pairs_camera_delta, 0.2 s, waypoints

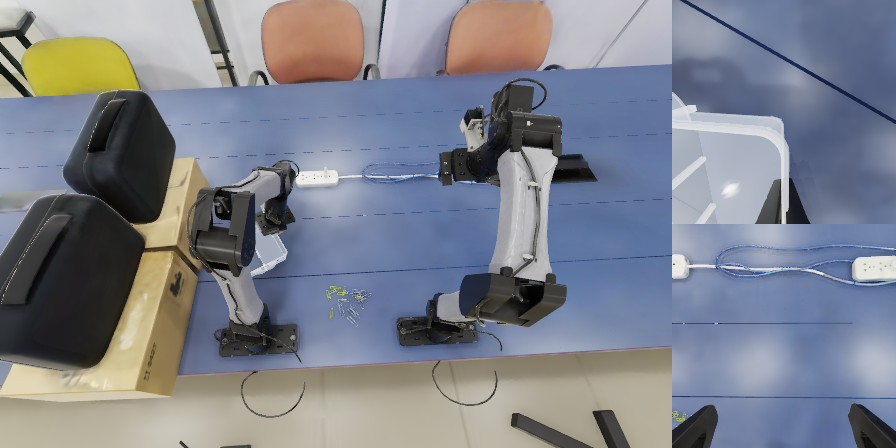R 285 -113 696, -1 8 100, 100 -4 2, 92. L -190 28 936, -20 54 82, 84 -33 43, 2. Camera 835, -3 -53 -84

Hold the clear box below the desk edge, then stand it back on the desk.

R: position x=+0 y=+0 z=+0 | L: position x=+1 y=-29 z=-36 rotation rx=+1.8 ry=+0.5 rz=-0.4 grip=-2
